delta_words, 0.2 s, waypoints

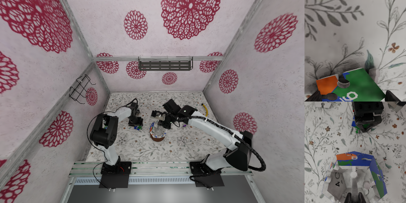R 49 599 295, -53 84 12, 21 0 98, 9. L -127 773 365, 23 97 -3, 97 -23 -10, 76. Camera 799, 0 77 64, 100 0 0

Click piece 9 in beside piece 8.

R right 10 down 20 near 8 tipnear 3 cw 1 tipright 4 close 9 L left 1 up 11 away 1 tipaway 0 close 41
